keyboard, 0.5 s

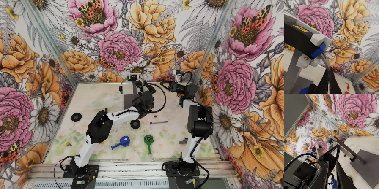R 129 582 579, -95 -12 29, 9 78 62, 20. L 21 603 611, -12 -10 99, 85 -52 5, 5. Camera 887, 0 77 64, 100 0 0

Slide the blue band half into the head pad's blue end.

L> a4 r6 s1 i1 e1 l5 x5
